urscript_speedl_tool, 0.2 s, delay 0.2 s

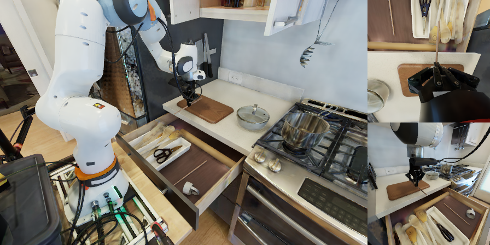R 16 541 940, -1 100 5, -71 -4 71, 6. Camera 627, -2 58 81, 100 3 0

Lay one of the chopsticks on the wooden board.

speedl(in_tool([-0.199, 0.140, 0.026, 0.01, 0.02, -0.01]), a=5)
rq_move(254)
